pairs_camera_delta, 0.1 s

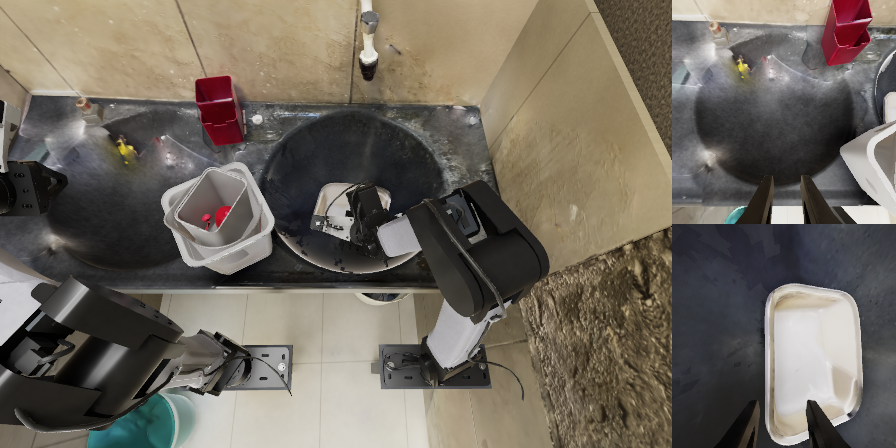R 32 12 824, -27 -6 96, 20 -98 0, 35. L -422 -64 494, -2 -27 96, 100 0 2, 21. Camera 701, 2 -40 -92

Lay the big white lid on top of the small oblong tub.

R: position x=+7 y=+10 z=+18 rotation rx=-0.4 ry=+2.0 rz=-0.3 grip=-1 | L: position x=+0 y=+0 z=+0 grip=+1
